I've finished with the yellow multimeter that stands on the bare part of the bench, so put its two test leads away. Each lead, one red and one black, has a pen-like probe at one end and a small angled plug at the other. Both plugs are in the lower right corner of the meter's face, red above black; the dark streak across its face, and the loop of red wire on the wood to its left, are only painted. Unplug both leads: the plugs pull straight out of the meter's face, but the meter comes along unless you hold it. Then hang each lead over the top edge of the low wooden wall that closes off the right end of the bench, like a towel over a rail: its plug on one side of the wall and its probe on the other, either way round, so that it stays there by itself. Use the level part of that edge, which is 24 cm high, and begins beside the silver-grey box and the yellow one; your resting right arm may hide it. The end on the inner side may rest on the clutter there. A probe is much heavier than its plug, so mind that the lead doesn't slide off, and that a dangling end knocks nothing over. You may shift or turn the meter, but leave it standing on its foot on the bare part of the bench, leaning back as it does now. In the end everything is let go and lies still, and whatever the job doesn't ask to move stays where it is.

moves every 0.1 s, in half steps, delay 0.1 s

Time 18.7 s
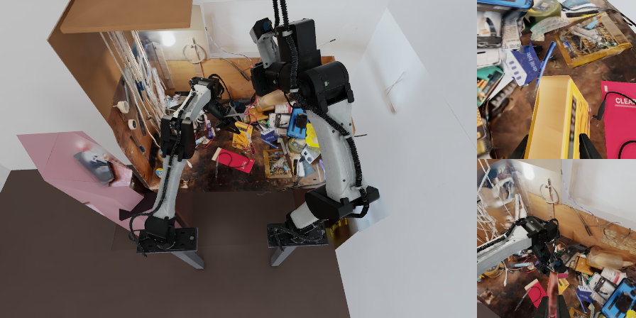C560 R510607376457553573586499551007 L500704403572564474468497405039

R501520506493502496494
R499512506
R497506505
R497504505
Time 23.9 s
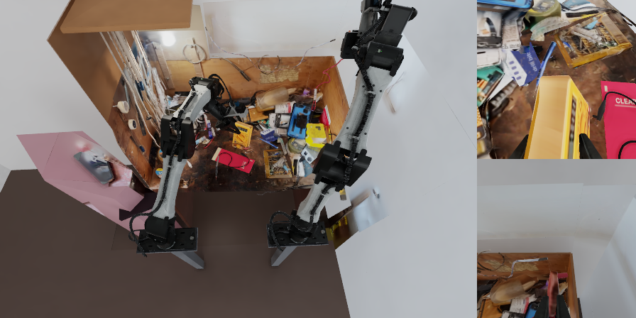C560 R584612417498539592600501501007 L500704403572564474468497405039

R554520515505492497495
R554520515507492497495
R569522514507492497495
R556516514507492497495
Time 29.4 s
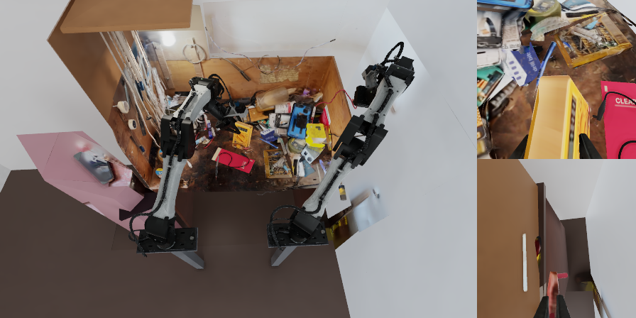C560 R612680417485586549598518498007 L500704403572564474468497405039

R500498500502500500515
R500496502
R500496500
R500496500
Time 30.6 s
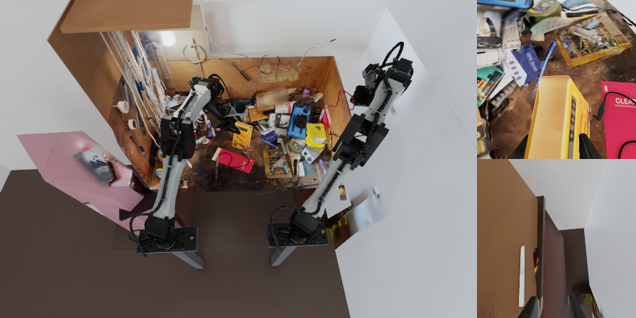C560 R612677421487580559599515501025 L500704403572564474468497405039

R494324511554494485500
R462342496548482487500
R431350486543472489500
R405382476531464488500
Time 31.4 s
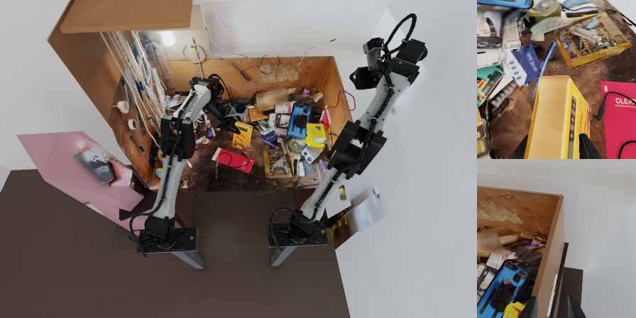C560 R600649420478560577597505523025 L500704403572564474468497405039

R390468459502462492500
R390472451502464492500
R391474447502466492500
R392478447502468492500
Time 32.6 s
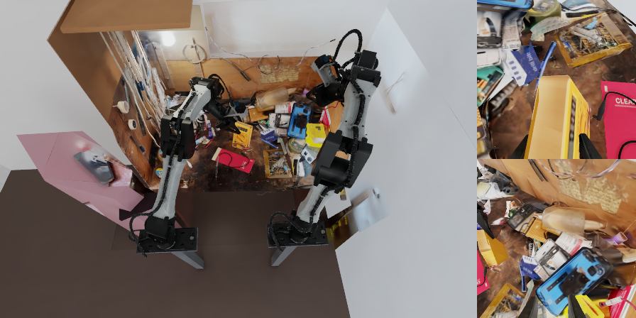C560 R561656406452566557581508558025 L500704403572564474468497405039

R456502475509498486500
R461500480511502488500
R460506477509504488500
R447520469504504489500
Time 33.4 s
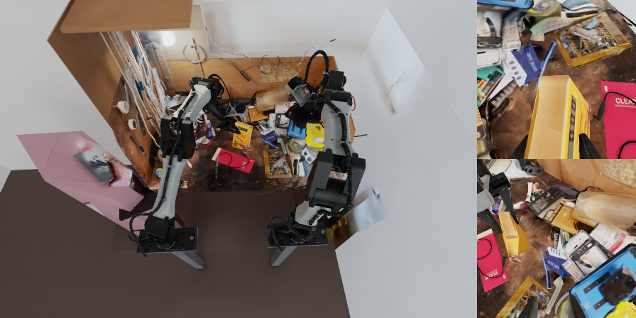C560 R542669394451571551576506565025 L500704403572564474468497405039

R463506480508506491500
R466504485510508490500
R464508486510508490500
R454522476506508489500
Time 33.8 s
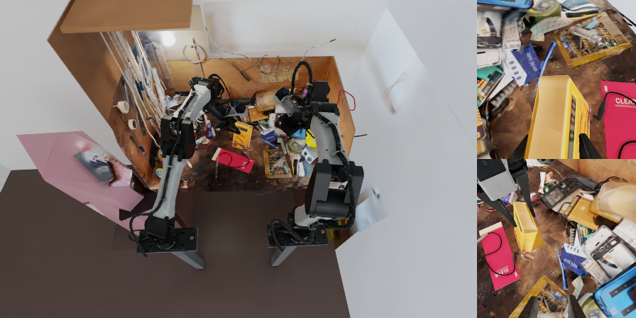C560 R534675389451573548574505567025 L500704403572564474468497405039

R464508484508508491500
R469508492509510494500
R467512493511510494500
R454524486510508492500
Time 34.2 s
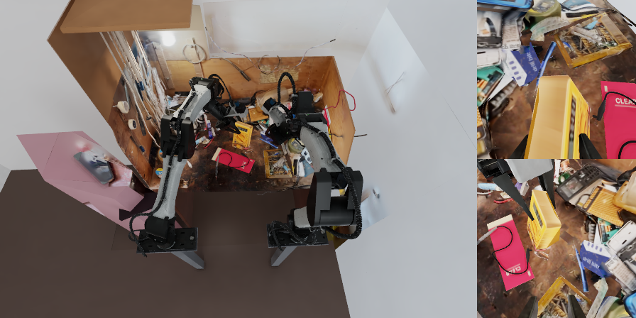C560 R525682383452576544572505569025 L500704403572564474468497405039

R466508495509506494500
R472508506513508495500
R469516512515506497500
R463530509513506497500
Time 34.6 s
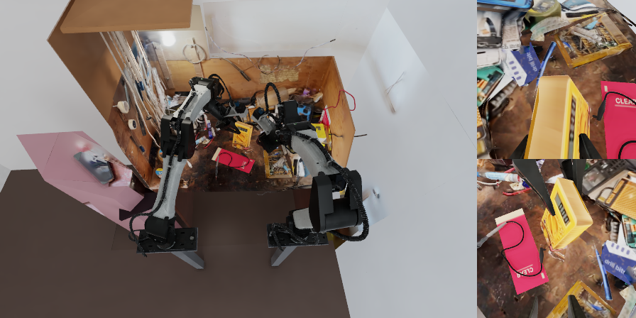C560 R517688379452577541570505571025 L500704403572564474468497405039

R453536511513502499500
R454540523515502499500
R459540528513502499500
R465548532513504499500
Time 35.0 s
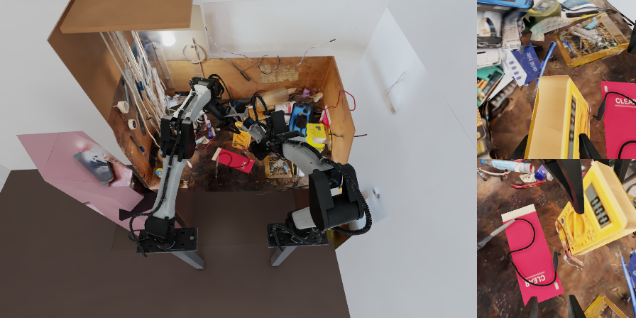C560 R509698377451578539566505575025 L500704403572564474468497405039

R466548534515504499500
R477532532514506501500
R485532534514508501500
R490524537516510501500
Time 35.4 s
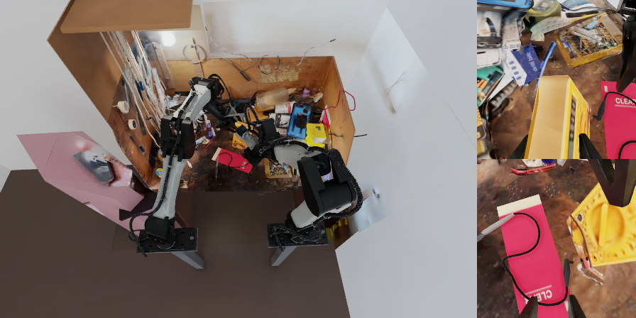C560 R504708377450579536564505577025 L500704403572564474468497405039

R493524533514510501500
R494524529512508500500
R494516529514508501500
R494514527514508501500
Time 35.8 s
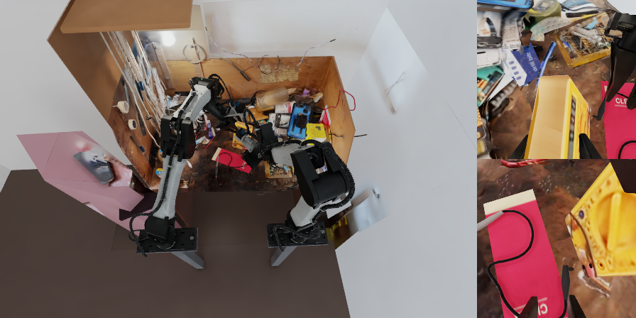C560 R503714378450578538564504576025 L500704403572564474468497405039

R497512524513508499500
R497508524511508498500
R497506524511508498500
R498506522510508500500
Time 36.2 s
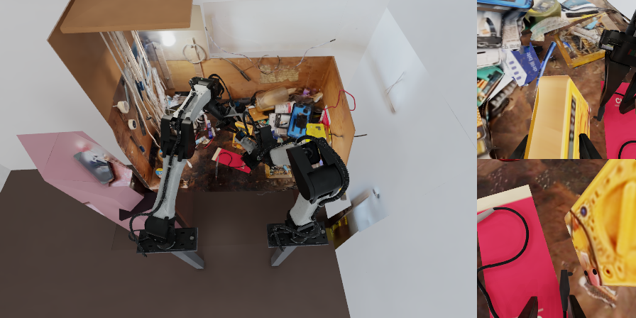C560 R503718379450577539564503577025 L500704403572564474468497405039

R500510518508508500500
R500506518508508500500
R501504516507508497500
R503504513505508497500
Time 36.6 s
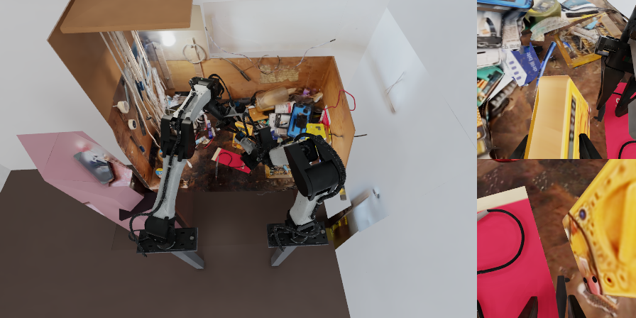C560 R502719381449576541564502577025 L500704403572564474468497405039

R504504509503508496500
R504504509503508496500
R504504509503508496500
R505504507503508496500
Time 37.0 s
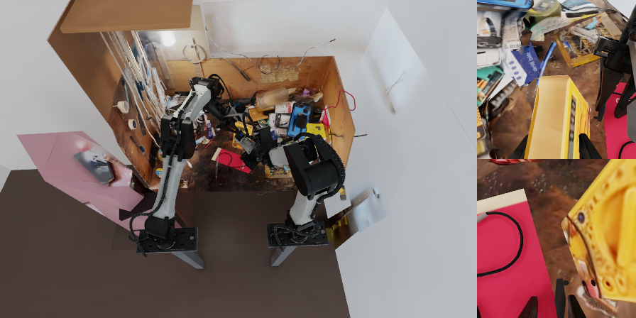C560 R502719381449575541564502576025 L500704403572564474468497405039

R505502505503506496500
R505502503
R506502501
R506502501
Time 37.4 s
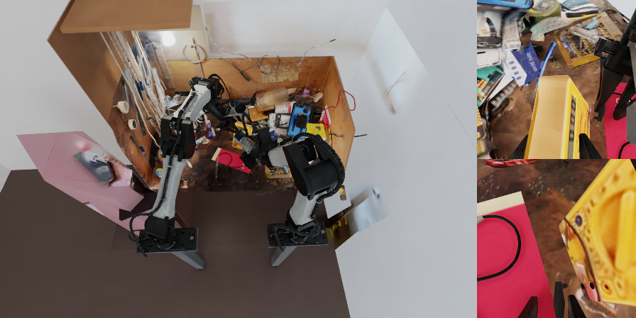C560 R502719382450575543566501575025 L500704403572564474468497405039

R506502501
R506502501
R506502501
R504502499
R504502499
R504502499
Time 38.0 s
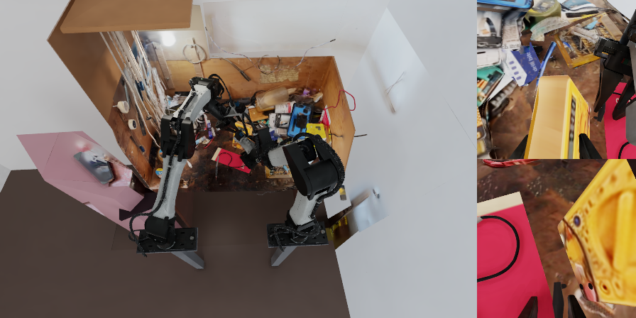C560 R502719382450575544566500575025 L500704403572564474468497405039

R506506501
R506508501
R504508501
R504506501
R504508501
R504508501
R502508500
R502506500
R504506499
R504506499
R502508498
R502506498
R502506498
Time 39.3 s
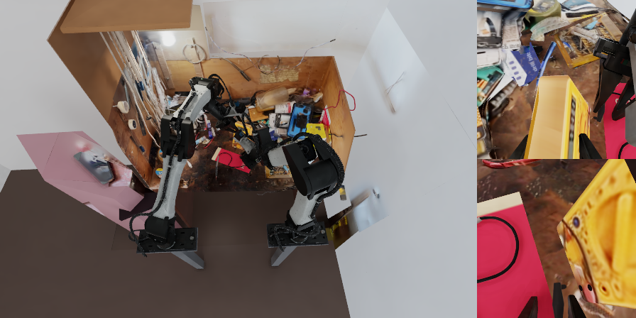C560 R502719382450575544566500575025 L500704403572564474468497405039

R503506496
R503506496
R503506496496500499493
R505506497496500499493
R505508497496500499487
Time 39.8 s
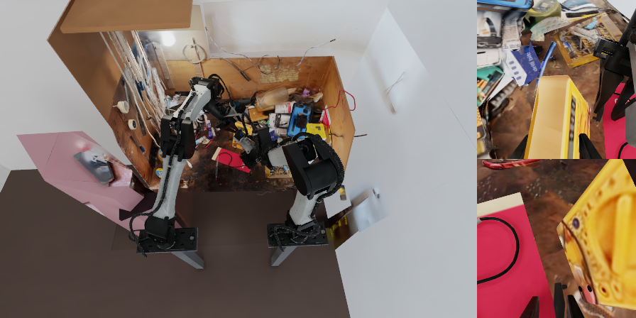C560 R501719382450574544566500575021 L500704403572564474468497405039

R505508497496500499489
R504508493496500499491
R500508490494498499494
R500508490494498499494
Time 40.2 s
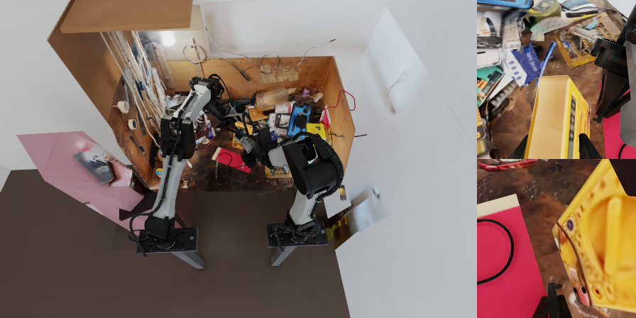C560 R502719383450574545567499574008 L500704403572564474468497405039

R500508490494498499495
R500506492496498499495
R500506492
R500504492
R500504492
R500504492
R500504492
R499504494
R499504494
R499504494
R501504494
R501504494
R501504494
R501504494
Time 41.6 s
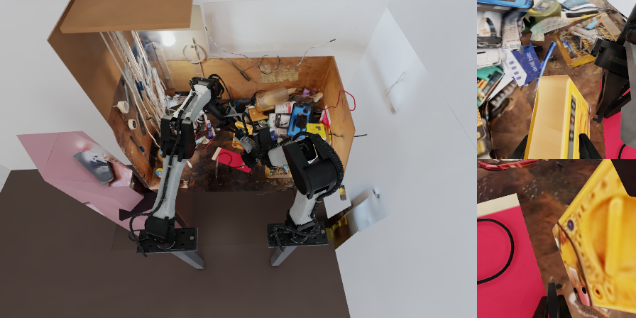C560 R502719383450574545567499575008 L500704403572564474468497405039

R501504494
R500486492
R499468487
R490438481
R480408479
R467380493509500504493
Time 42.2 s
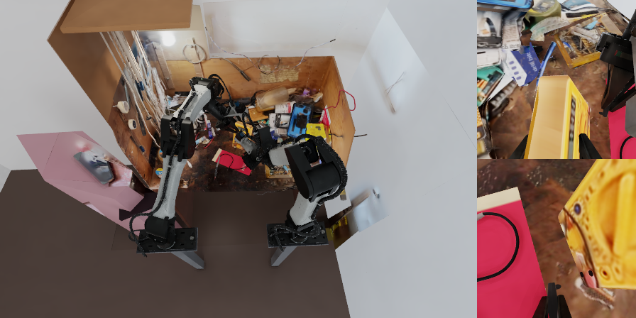C560 R504719378454580539567502575008 L500704403572564474468497405039

R451356508518502510493
R454366533527504516493
R462386547531506519493
R469410553530508521493
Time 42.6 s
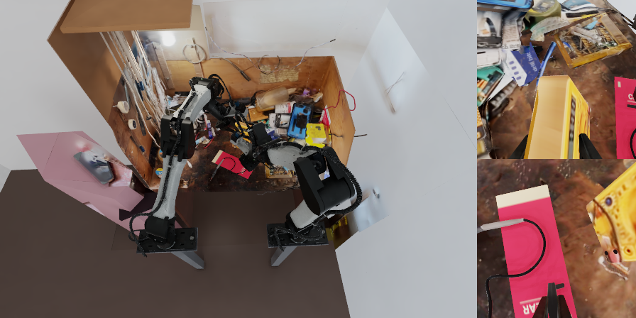C560 R502711371457585531565504576008 L500704403572564474468497405039

R466416556532506521493
R462410564536506524493
R460408565538504524493
R460412563536504524493
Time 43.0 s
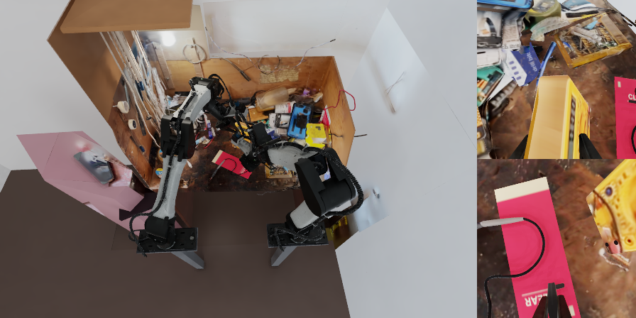C560 R503712370459586530566505575008 L500704403572564474468497405039

R466426556532502521493
R472448545527502516493
R481468535520500512493
R484476527516500510493
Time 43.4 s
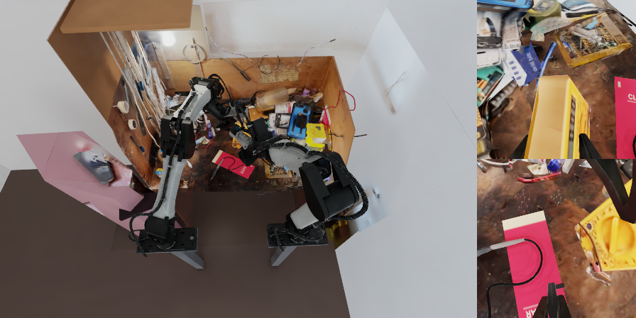C560 R500704375455580538567503574008 L500704403572564474468497405039

R487480524515500507493
R490486518511500504493
R494490511507500504493
R497496505
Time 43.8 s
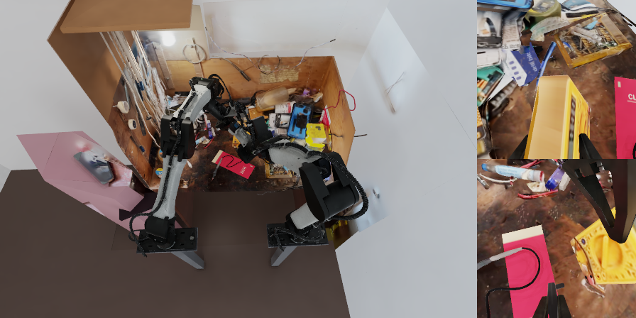C560 R498701378452576543567500574008 L500704403572564474468497405039

hold
R502504498
R503504496
R503506496
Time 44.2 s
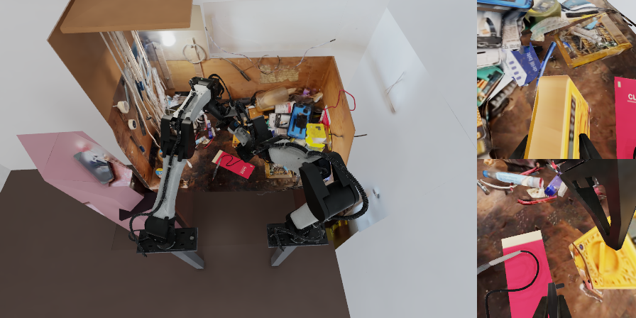C560 R498700379451575544567500574008 L500704403572564474468497405039

R503506496
R503506496
R503506496
R503506496
R503506496
R500476492493498493493 L500500500500500500528
R496446489490498490493 L500500500500500500528
R494434489488498487493 L500496498500500498518
R493418486489496485493 L503482496
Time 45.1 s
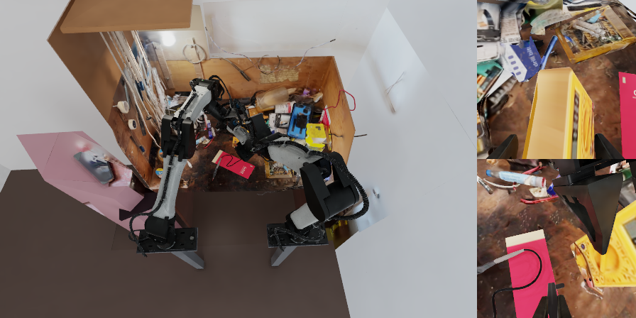C560 R497696379452577542566500575008 L500707404571566474468497405065

R499426475483498482493 L505476497
R503428468478498479493 L504472499
R508452469479498481493 L504472499
R512458470476500479493 L504472499
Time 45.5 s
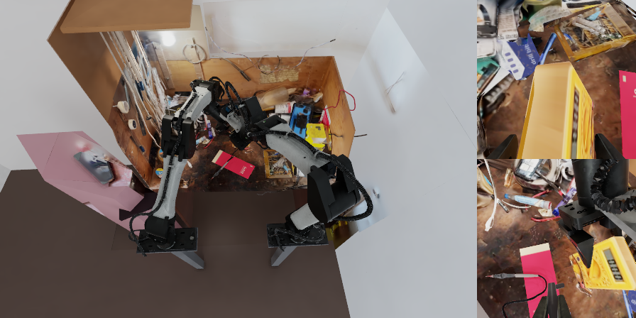C560 R493680379454578541565498576008 L500708404571566474468496405065

R515462468474502476493 L504472499
R508446471474502476493 L504472499
R510464473477502481493 L504474499
R518468473479506483493 L493468503503498496500
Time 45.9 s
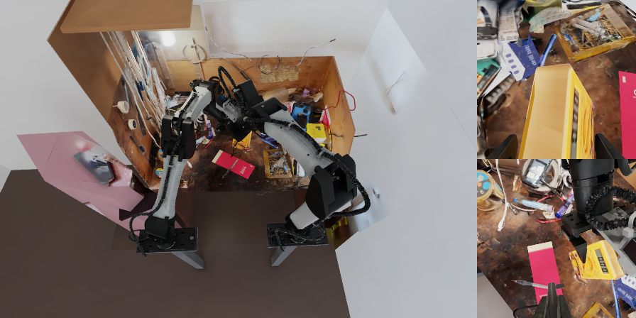C560 R492667378458582538564498577008 L500707404571565474468497405065

R526468473480508486493 L482468507500494498500
R523448478484510489493 L472470508498492500500
R518460483488508489493 L474476507498494502500
R523462486491512494493 L463468509498490502500
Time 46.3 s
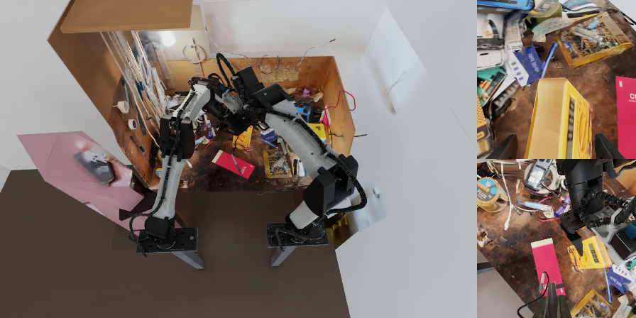C560 R494658376460584537566498575008 L500703404572565475468499405065

R529464488493516496493 L457460510498486502500
R533448490498518500493 L452452506498484502500
R527454495500516500493 L459464502496486501500
R537434497507520507493 L456454487491480502500
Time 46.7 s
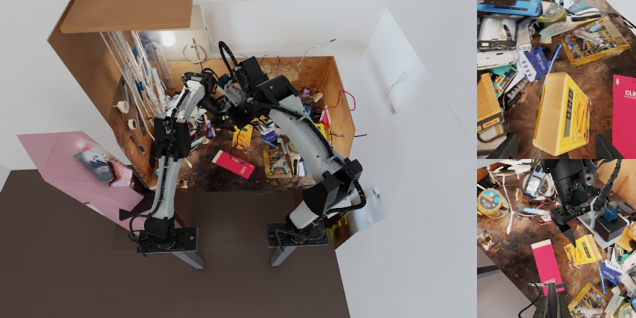C560 R496647375461582542570498571008 L496696405574565480472503404065

R549416498512528513493 L453444472487474501500
R570388506519536518493 L450426467489468502500
R584372509526540522493 L449410479498464500500
R591400517521538517493 L466440497500472500500
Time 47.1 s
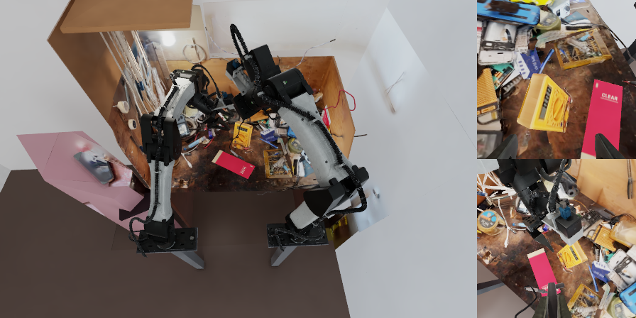C560 R502634376461575553579498562008 L489685399575565485481499402065

R589434523512534511493 L480480510498480502500
R586460530505530507493 L490516518491488502500
R559480522499520504493 L490534518489490502500
R556494528498516502493 L490532518491492502500
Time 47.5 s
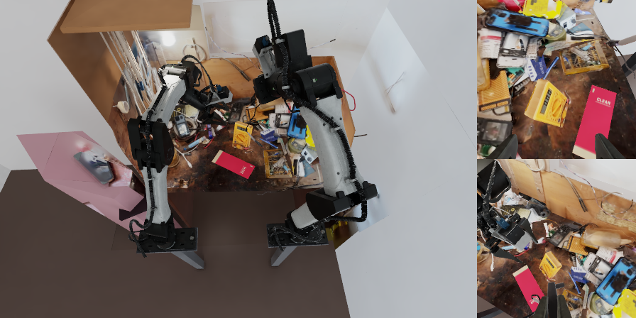C560 R516621380467565568589498545008 L487676397576564492488502401065

R556506534494514501493 L490532518491492502500
R570510545494516501493 L490528516493494503500
R550508537494508501493 L491528512493496503500
R544508536494504501493 L496526509493498503500
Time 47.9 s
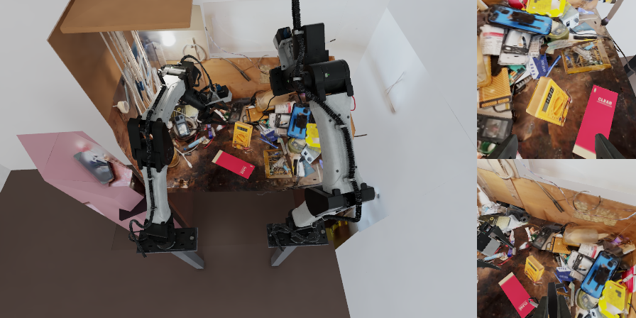C560 R527619385475564572594499534008 L486677398576564493490501400065

R547506538496504499493 L499516504
R564508544496506499493 L500506502
R548512534
R546510534496500499493
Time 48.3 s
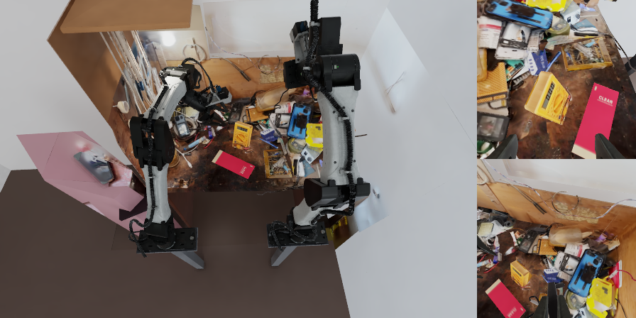C560 R539619391483565574597499524008 L486680399576564491492497400065

R550510533498502502493
R568508538498506502493 L498496500
R551510531
R549510531500498500493
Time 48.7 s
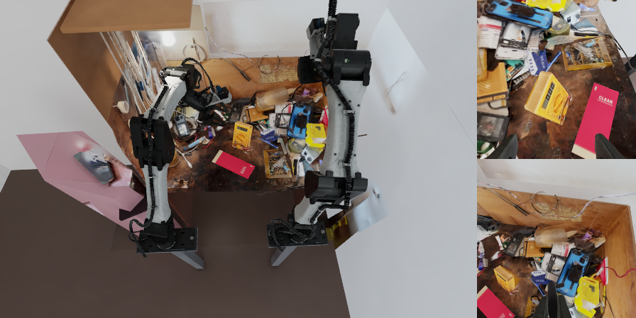C560 R549620395488565575599499516008 L486680399576564491492497400065

R554512527500498500493
R574512529502500500493 L498496500
R553512531
R551510529504496501493 L500496500
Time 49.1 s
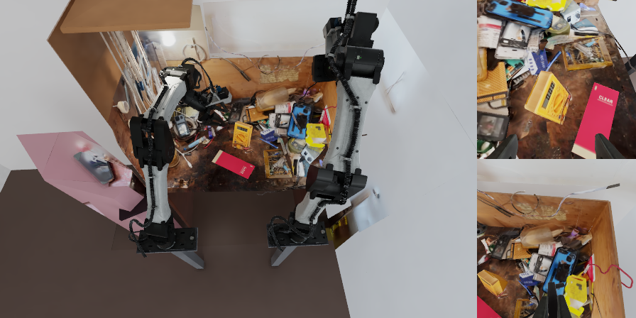C560 R560622397493566575600500510008 L486680399576564492492497400065

R556504528506494501493 L500496500
R572504527508496500493
R587510526508498500493
R583512525508496500493
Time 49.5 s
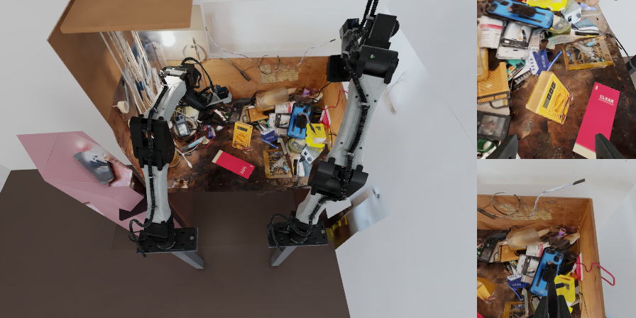C560 R570623397496565576600500506008 L486680399576565492492498400065

R579512522508494500493
R579516522508492502493
R581518523508492502493
R581516523508492500493
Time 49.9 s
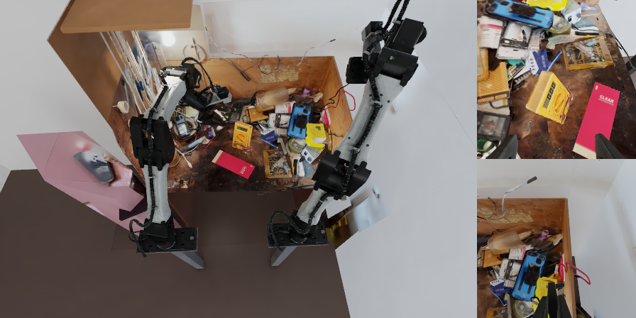C560 R586625398500564577600500500008 L486680399576565492492498400065

R581514521508494500493
R581512521511494498493
R582512519511494498493
R576530518502492500493
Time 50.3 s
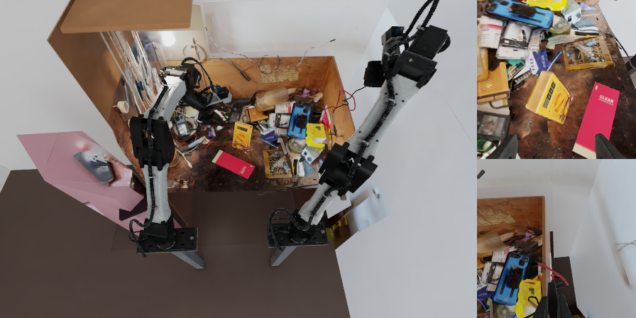C560 R600628398503563578600501496008 L486680399576565492492497400065

R568546518496492501493
R558560516491490504493
R539580510482490509493
R527590506478490510493
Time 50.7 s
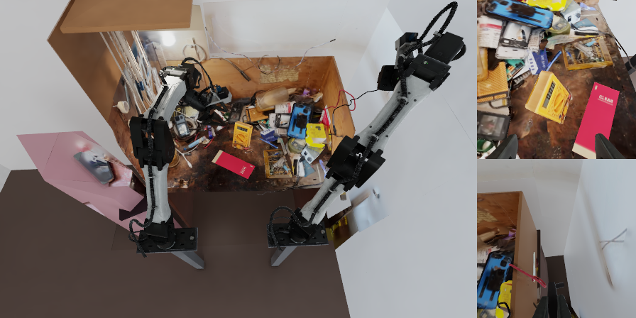C560 R611633399505564577600500494008 L486680399576565492492497400065

R516596503473490511493
R511604498469490512493
R509618496462492515493
R507616493462494515493
